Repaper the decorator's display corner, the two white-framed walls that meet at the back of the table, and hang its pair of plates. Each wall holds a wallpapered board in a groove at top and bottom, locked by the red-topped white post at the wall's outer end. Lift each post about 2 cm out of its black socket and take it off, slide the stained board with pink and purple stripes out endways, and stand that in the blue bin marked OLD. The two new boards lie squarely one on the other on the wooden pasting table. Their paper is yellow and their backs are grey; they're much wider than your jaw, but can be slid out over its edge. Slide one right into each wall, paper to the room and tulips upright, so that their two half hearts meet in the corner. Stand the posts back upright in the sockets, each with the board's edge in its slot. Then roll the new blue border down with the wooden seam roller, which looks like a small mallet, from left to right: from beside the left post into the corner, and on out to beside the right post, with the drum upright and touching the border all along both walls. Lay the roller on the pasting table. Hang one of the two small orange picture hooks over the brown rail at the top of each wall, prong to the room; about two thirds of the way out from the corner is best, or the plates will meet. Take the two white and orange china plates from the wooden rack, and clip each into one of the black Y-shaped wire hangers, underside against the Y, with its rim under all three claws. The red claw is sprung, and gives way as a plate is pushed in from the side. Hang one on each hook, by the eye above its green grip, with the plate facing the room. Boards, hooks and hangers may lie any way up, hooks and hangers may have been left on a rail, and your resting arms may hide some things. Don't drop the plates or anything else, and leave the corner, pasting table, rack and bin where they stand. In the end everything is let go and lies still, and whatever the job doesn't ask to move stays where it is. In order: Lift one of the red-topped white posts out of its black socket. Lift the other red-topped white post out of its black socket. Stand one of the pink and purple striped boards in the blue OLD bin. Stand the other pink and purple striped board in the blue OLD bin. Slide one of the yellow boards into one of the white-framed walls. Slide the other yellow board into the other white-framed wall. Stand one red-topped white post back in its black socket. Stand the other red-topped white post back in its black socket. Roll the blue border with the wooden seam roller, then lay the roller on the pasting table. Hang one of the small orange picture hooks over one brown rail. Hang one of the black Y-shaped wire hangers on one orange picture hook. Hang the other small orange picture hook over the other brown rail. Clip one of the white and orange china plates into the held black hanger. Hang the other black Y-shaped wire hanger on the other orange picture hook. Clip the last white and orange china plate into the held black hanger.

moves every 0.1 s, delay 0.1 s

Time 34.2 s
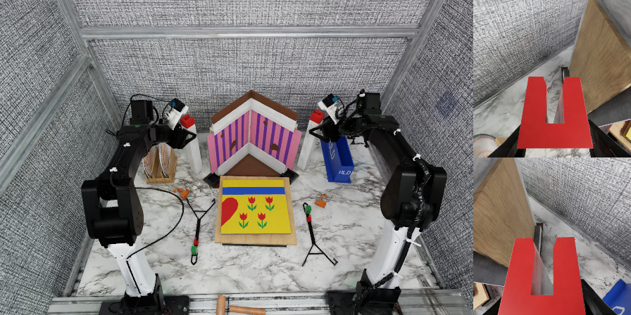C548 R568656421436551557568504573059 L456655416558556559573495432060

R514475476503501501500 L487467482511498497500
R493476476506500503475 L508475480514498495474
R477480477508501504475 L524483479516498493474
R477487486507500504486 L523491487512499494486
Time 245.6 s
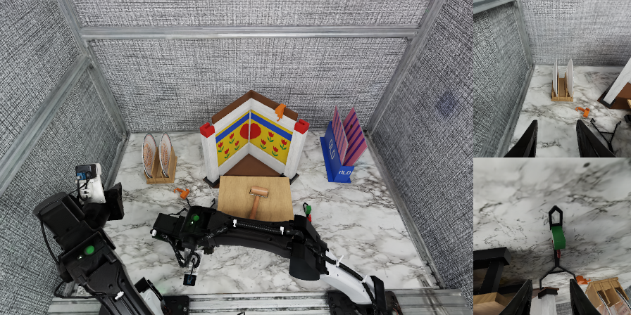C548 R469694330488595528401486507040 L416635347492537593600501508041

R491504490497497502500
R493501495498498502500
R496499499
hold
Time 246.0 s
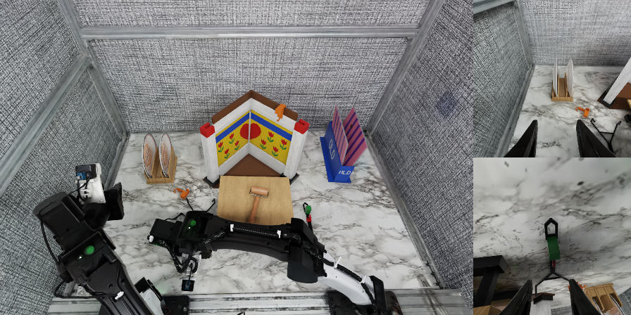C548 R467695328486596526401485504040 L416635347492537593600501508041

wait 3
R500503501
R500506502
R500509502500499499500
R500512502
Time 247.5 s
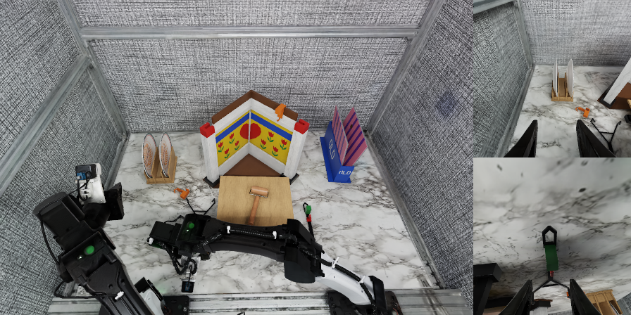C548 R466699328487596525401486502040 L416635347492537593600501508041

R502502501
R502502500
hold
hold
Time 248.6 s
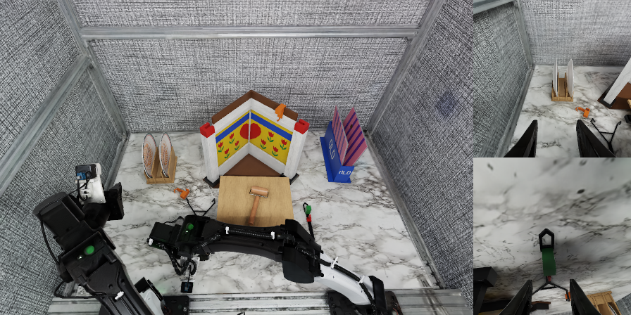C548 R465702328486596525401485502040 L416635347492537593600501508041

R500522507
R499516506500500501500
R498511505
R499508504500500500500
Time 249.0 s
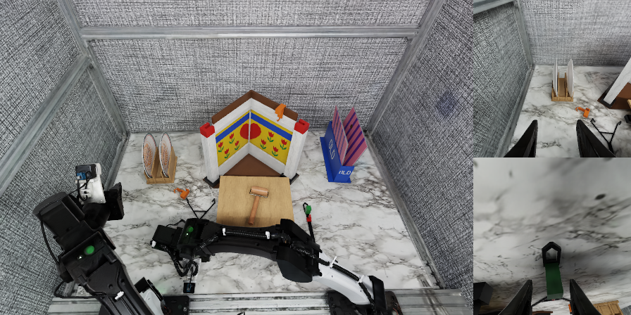C548 R465708329487596525401487502040 L416635347492537593600501508041

R500507503
R501506503
R500503503500501500491
R500501503500501501491
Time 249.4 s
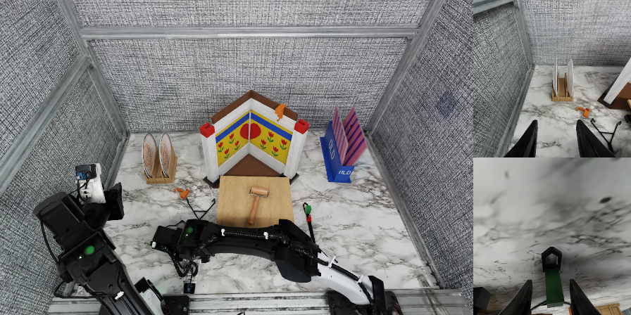C548 R465710329488596525401487501039 L416635347492537593600501508041

R500501502500501501495
R499500502
hold
hold
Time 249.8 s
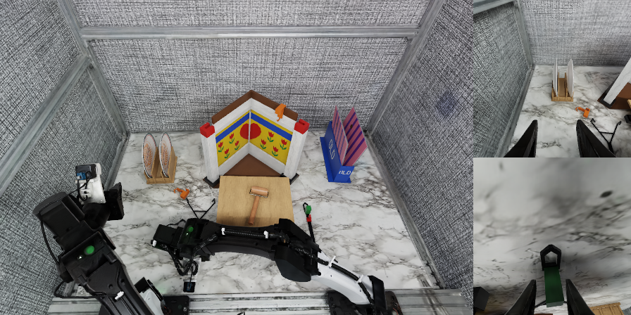C548 R465710330487596525401486502032 L416635347492537593600501508041

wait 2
R501501499500500500492
R501501499500500500492
R500500499500500500495
R499497500
R498496500
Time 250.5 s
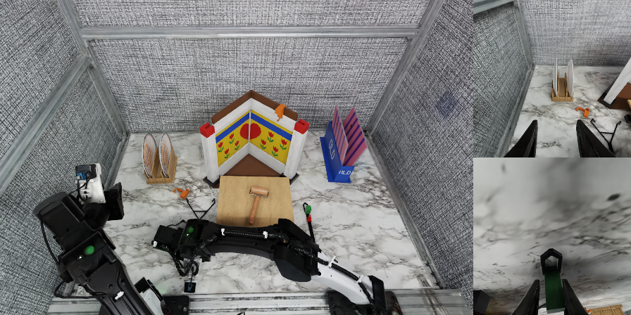C548 R466711330488596525401487502025 L416635347492537593600501508041

R498496500
R499496500
R499496500
R498496500501500501483
R498496500501500501483
R499496500500500501492
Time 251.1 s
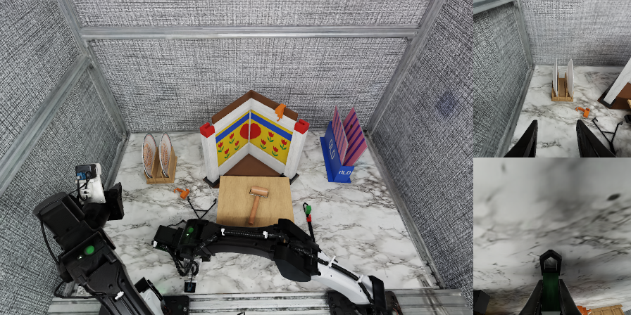C548 R466711330488596525401487502016 L416635347492537593600501508041

R499497500500500501493
R499497500500500501493
R499497500500500501493
R499497500
R499497500
R499497500
R499497500
R500484499501500500490
R502472499502501500490
R501458497502501503490
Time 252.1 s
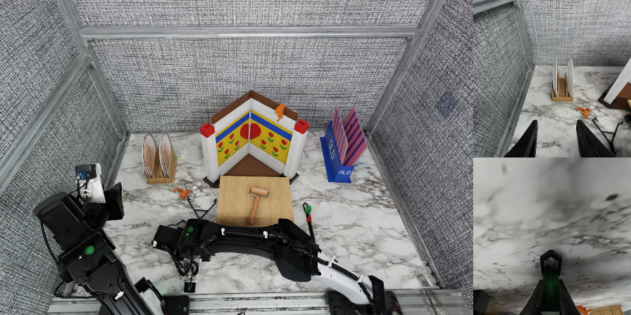C548 R465710330488596525401487502016 L416635347492537593600501508041

R501452497503502504490
R503459497503502503490
R498456495505502507490
R496457492507502510490
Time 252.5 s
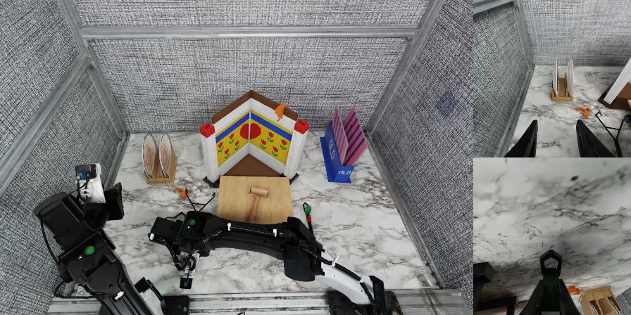C548 R464698330483595526402481503016 L416635347492537593600501508041

R498468493506501508490
R500466492506502509490 L499506503500499501500
R501464493505503511490 L498512506499499503500
R504461493505504513490 L497517508498499504500
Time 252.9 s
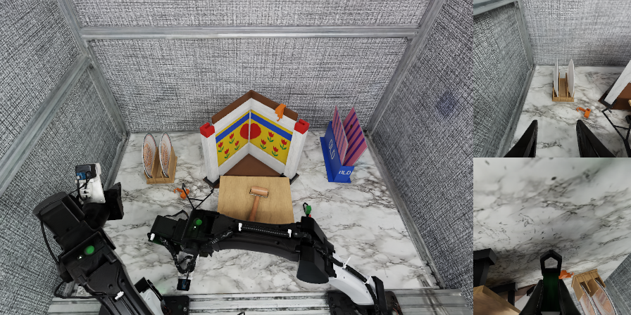C548 R464687327475592529404473503016 L416635348491536593600502509041

R506455491502505515490 L501527511496501503500
R507452489499506516490 L504532514495503503500
R509453489497506516490 L508536516495504503500
R512459490494507515490 L509540518494505503500
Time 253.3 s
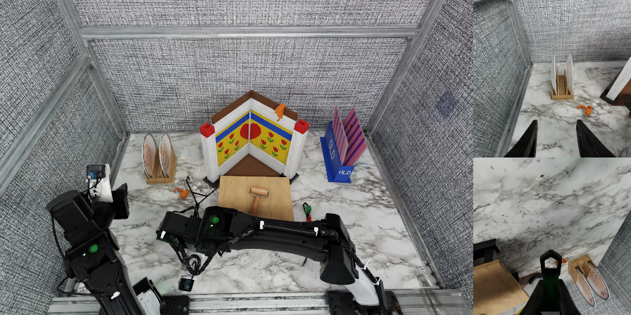C548 R467676324466589531408462506016 L417640351493538592600505506041

R515465491493507514490 L510542519494506503500
R515467493491508514490 L511542520493507503500
R516470496491508514490 L512542520494507503500
R515470497490509515490 L513540520494508504500
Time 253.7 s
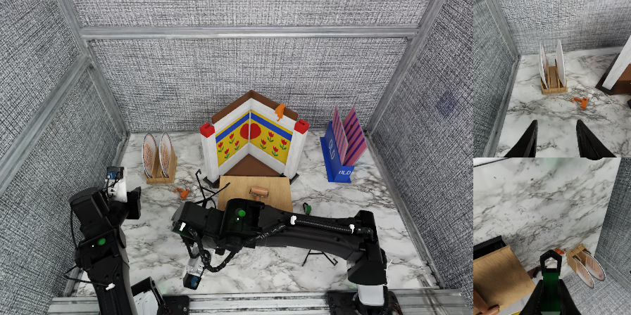C548 R473661321455585528415450515016 L423654357501546589600506495041

R515472499490509515490 L513540519495508504500
R514473502489510515490 L514539519495508504500
R513475502489509514490 L515540518495508503500
R512476502489509514490 L515540518495509503500
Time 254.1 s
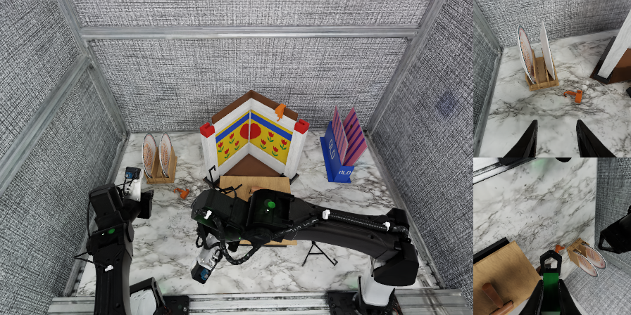C548 R480652320446581525424441527016 L428667364509553584599507485041

R512478503489509514490 L515540517495509503500
R512479503489509514490 L516540517495509503500
R511479504489509514490 L517539515495509503500
R505485503492507511490 L512526511498507503500
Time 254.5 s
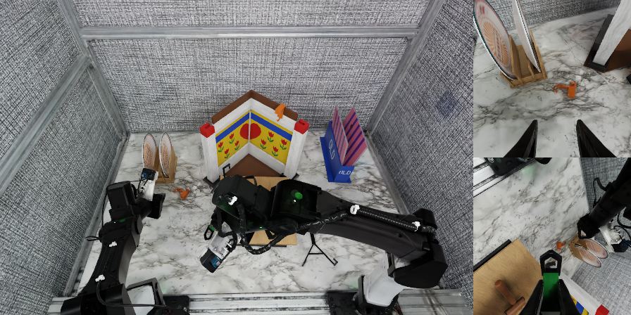C548 R486645321440577522434437540016 L433681370517560578597505475041

R505485504491507512490 L511526512497507502500
R508484506490508514490 L514528515497508502500
R509485507490508513490 L515530515495508502500
R511477510489510517490 L515531514495508501500
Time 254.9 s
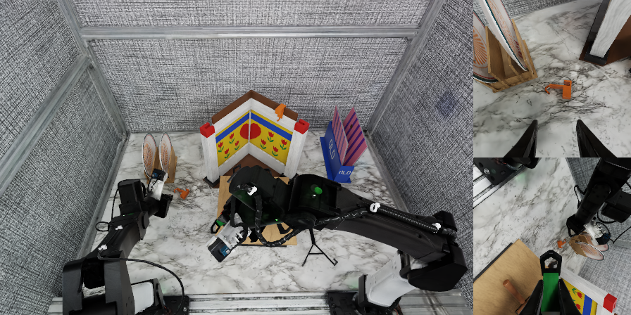C548 R490641322435573520442435549016 L437689374522564574595505468041

R511473510488511519490 L513526516496507501500
R515475513487512521490 L510523516497505501500
R515474515487512522490 L509522513496504500500
R514474517487512523490 L506515508497502500500
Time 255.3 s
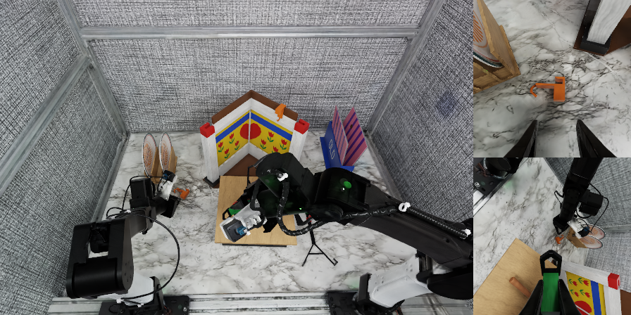C548 R498634326427565522461434564016 L442701378527570566592501461041

R512474518487511524490 L504510506
R511476520487511524490 L503506503
R511476521488510525490 L502505500
R511476523489510525490 L501504499
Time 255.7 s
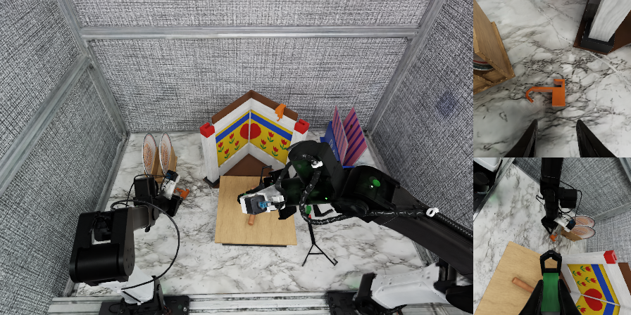C548 R506628332419553526484438577016 L443704380528571565591501460041

R511476524490510526490 L502504498
R512477525490510526490 L502505497
R512478526491509526490 L502505497
R514480528491509526490 L501505497
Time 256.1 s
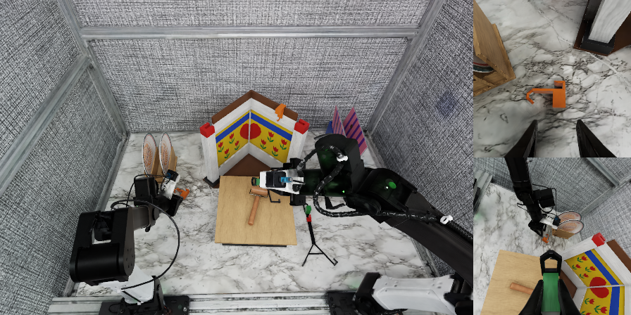C548 R513624340414540533508447584016 L443704380528571565591501459041

R515481528492509526490 L501505497
R516483528492509525490 L500504498
R518483527492509525490 L500503498
R520485527491510524490 L500502498
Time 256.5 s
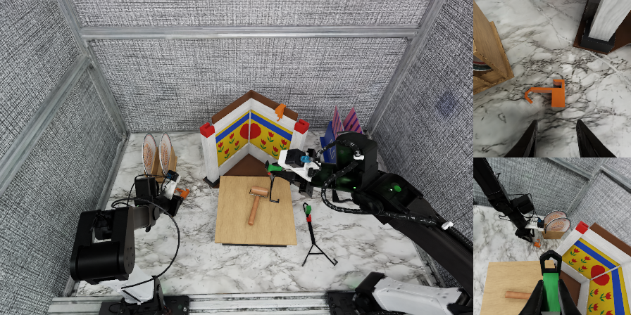C548 R520623349413526542530461587016 L443705380528571564591501459041

R523488526490511523490 L500501498
R523492526489511521490
R522495524490511518490 L500501498
R517496520492509515490 L500501498
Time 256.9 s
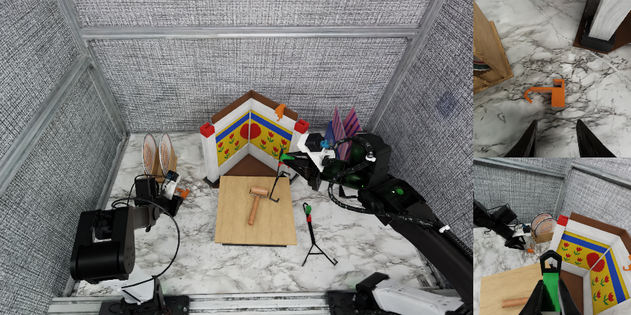C548 R529623358416517552549480585016 L443705380528571564591501459041

R515497516493508512490 L500501498
R513496513495507510490 L500501498
R513496512496506509490
R511497510497505507490
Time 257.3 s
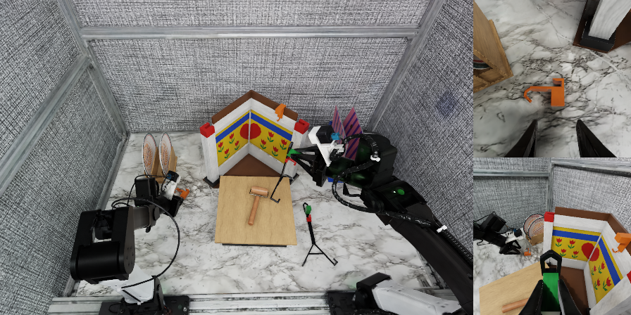C548 R535624363421516559558493581016 L443705380528572564591501459041

R509497509498504506490
R504496506500502505490
R503498505501501503490
R504500505502501502490
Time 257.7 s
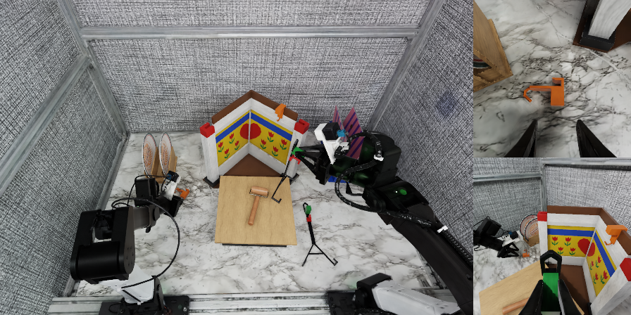C548 R538624365423516562562500578016 L443705380528572564591501459041

R506501507502502502490
R506502507501502501490
R504499506
R502497504
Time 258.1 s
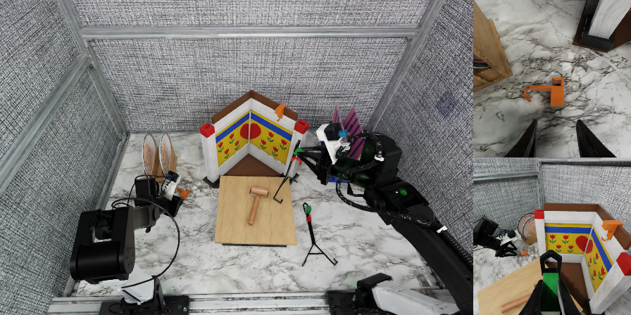C548 R540626366424516563564501577016 L443705380528572564591501459041

R500497503
R499497503
R499497503
R499497503
R499497503
R500498503
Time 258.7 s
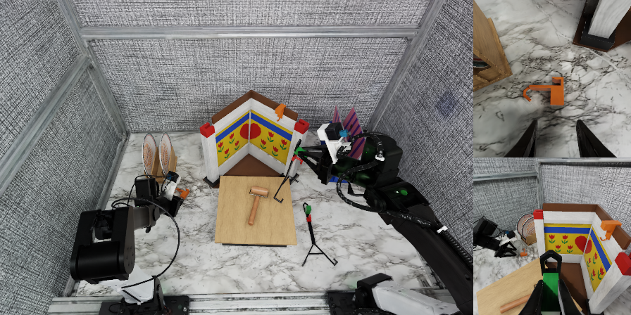C548 R540625366424516563564500577016 L443705380528572564591500459041

R500499503
R500501503
R499503502
R500503501
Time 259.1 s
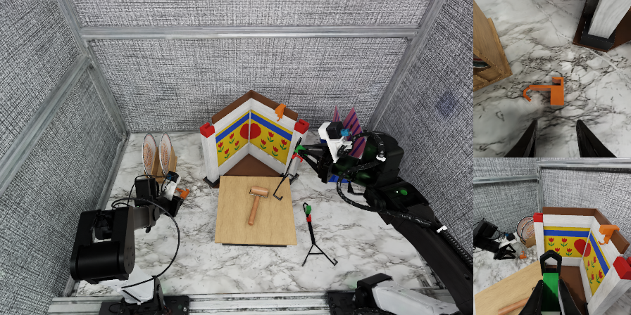C548 R540624367424514563564499577016 L443705380528572564591500459041

R500503500
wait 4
L501500504
L502500509502500500500
L503505514
L506509520
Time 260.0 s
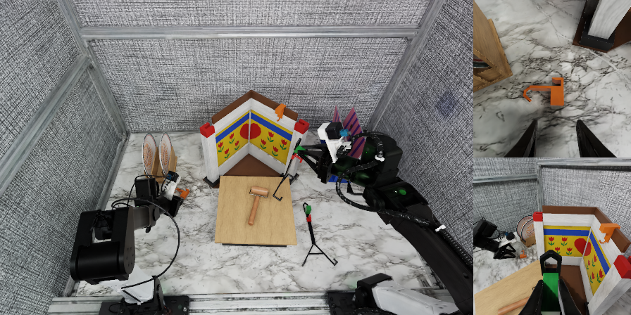C548 R540625367424514563564500577016 L443705380528571564591501459041

L506514521
L505512523502500501500
L503508521
L502505519502499501500
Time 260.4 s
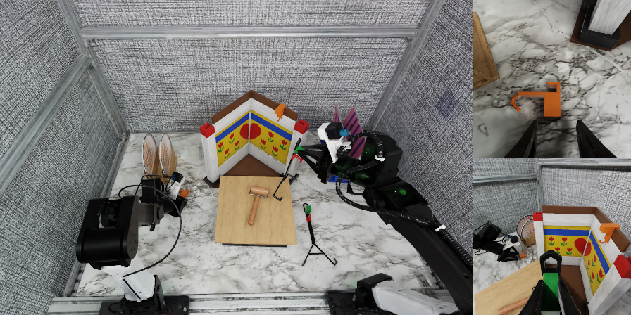C548 R540625367424514563564500577016 L446710382530573562591499458041

L501503516
L500503514
L499502511
L499502509
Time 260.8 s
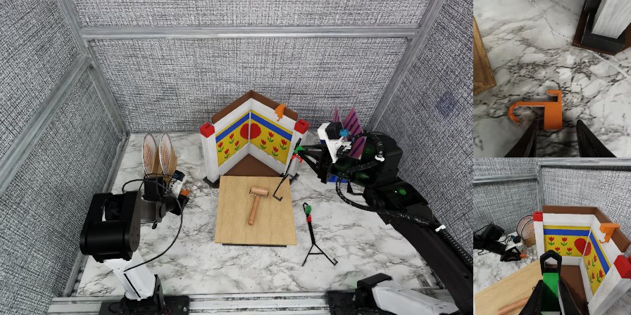C548 R540625367424514563564500577016 L447711385530572562591499458041

L499501509501500501492
L499502508501500501492
L499502508501500501495
L499502506
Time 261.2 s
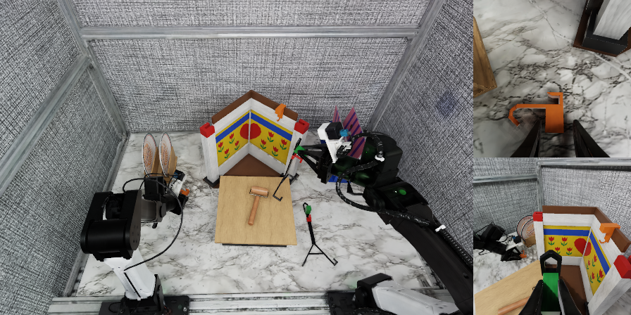C548 R540625367424514563564500577016 L447712386530572563591499458033

L499500504
L500499503
L500499502500500501492
L500500500500500500492
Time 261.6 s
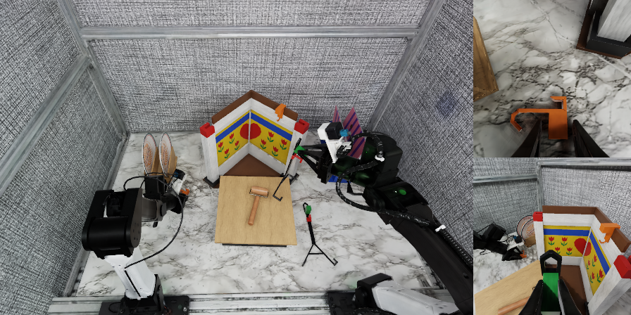C548 R540625367424514563564500577016 L447712387529572563591500458031

hold
L500502499
L500502498
hold
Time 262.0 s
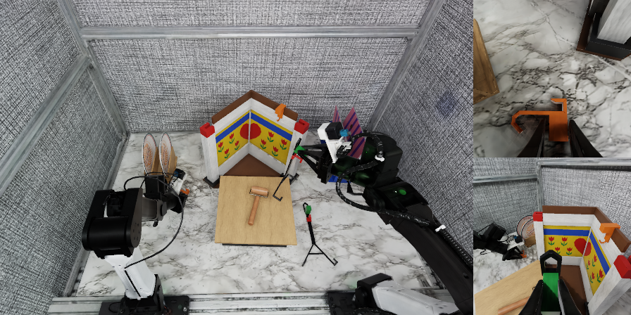C548 R540625367424514563564500577016 L447712387529572563591501458026

L500500499500500500483
L500500499500500500483
L500500499500500500491
L500500499500500500492
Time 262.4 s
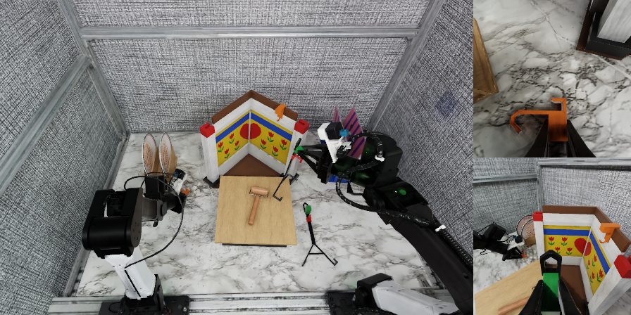C548 R540625367424514563564500577016 L447712387529572563591500458018

L500500499500500500492
L500496495497500500490
L500492491495499499490
L502480491495498497490
L504469494497496495490
L510460499500492490490
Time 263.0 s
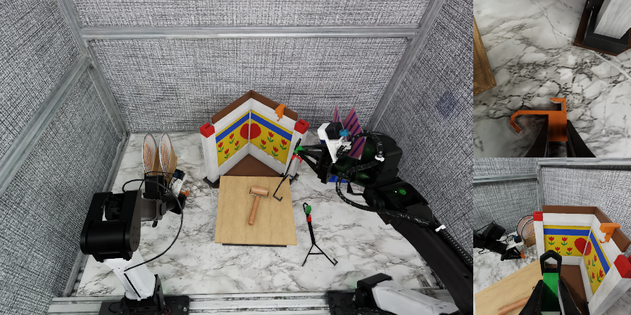C548 R540625367424514563564500577016 L447711385529574561591499458018

L515458501502489486490
L521458502503486481490
L523458503504484479490
L523459501504483477490
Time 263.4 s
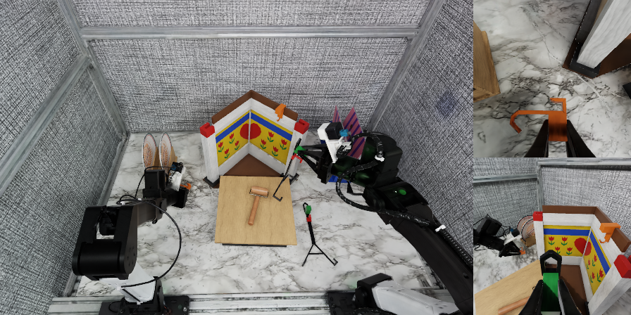C548 R540625367424514563564500577016 L452699385532569565594488467017

L522459500504482477490
L520457501504481476490
L520455503504480476490
L519448507506480475490
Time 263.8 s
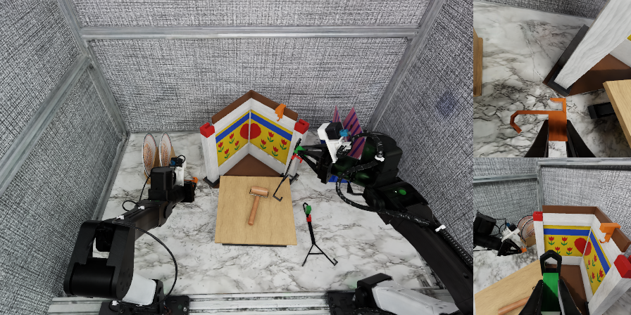C548 R540625367424514563564500577016 L460688385536560572593469480017

L519443509507480475490
L518442511508480474490
L518440512508480474490
L517439514509479474490
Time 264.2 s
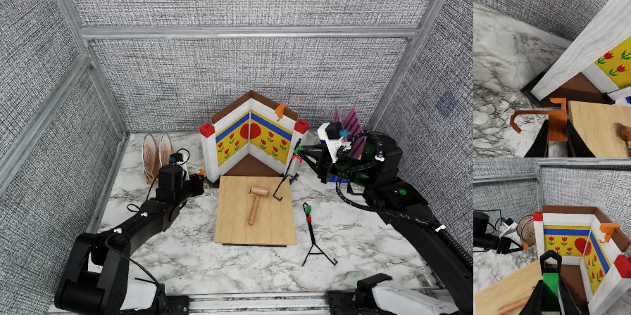C548 R540625367424514563564500577016 L468677385536550578586449493017

L516438513510479474490
L515443515509479474490
L514447516508480475490
L514447518508480474490
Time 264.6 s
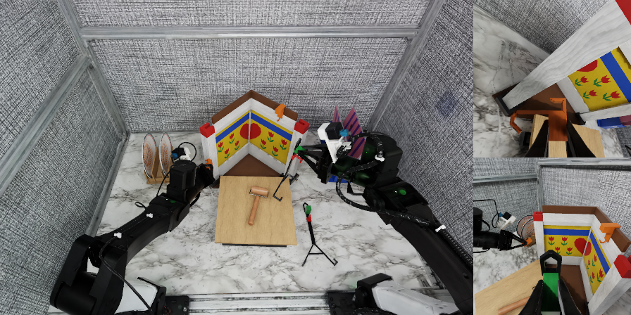C548 R540625367424514563564500577016 L476665387533540586573432503017

L514449519508480475490
L514453519508480475490
L513454519508480475490
L512455520508480474490
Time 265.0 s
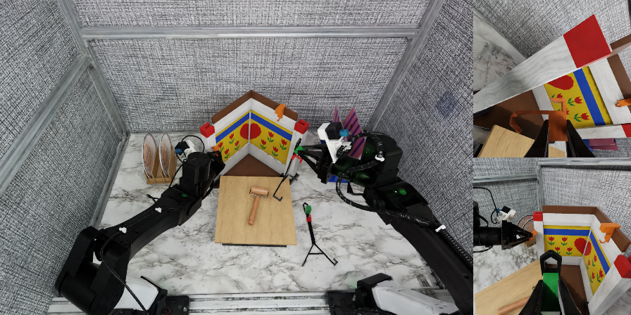C548 R540625367424514563564500577016 L483654392527529592556418510017

L511455521508481474490
L510457522507481474490
L509459522506481475490
L509462523505482476490
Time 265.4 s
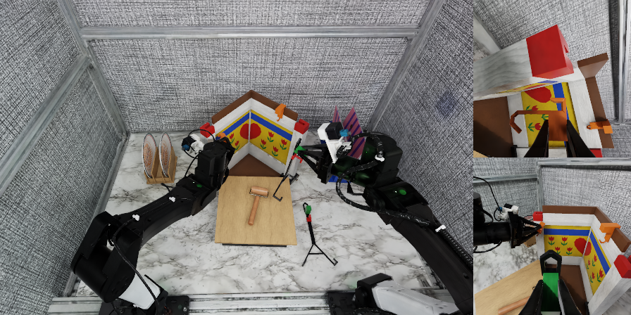C548 R540625367424514563564500577016 L489644398517519597534407513017

L508466522504482477490
L508468522504483478490
L508469521504484479490
L505471520504487482490
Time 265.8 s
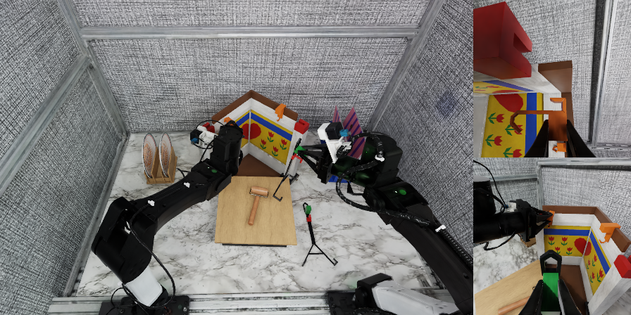C548 R540625367424514563564500577016 L494635405508513599514402511017

L502473518504490485490
L498481514503493490490
L496488511502496494490
L495493509501498497490
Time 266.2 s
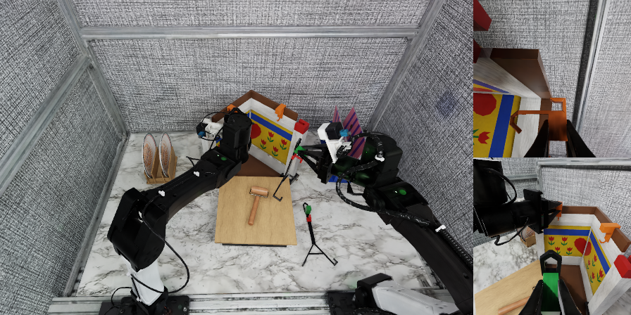C548 R540625367424514563564500577016 L497627412500507600496400507017

L495495507
L494494507
L494493506
L495493505
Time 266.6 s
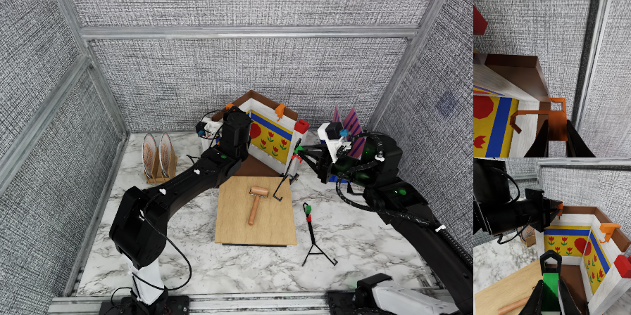C548 R540625367424514563564500577016 L496627413499507600495400507017

L497494504
L499495503
L500495502
L500495503
L500495502
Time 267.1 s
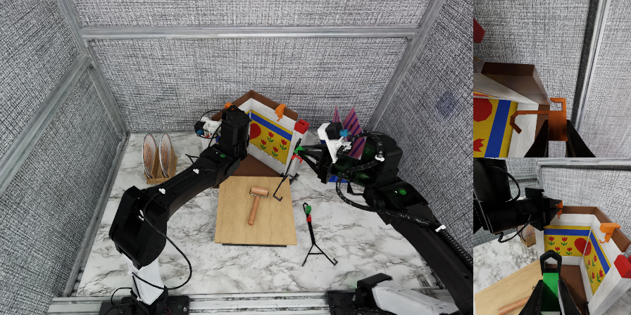C548 R540625367424514563564500577016 L495627414498507600495400506017

L500496502
L499498501
hold
hold
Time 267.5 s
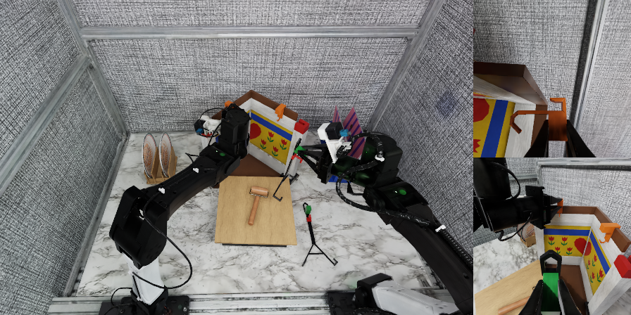C548 R540625367424514563564500577016 L495625414498506600494400506017

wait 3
L499499501
hold
L496498502
L494498502500500499490
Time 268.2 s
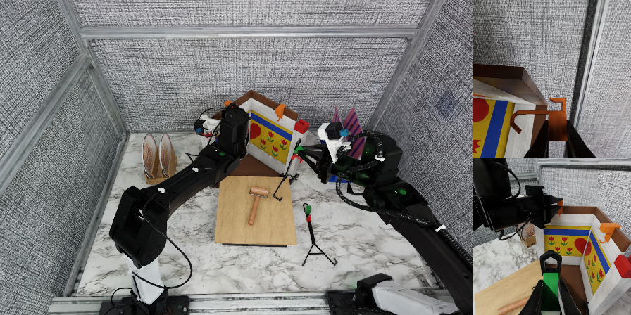C548 R540625367424514563564500577016 L495625414498506600494400506017

L494498502
L494497502
L494495501
L494494501
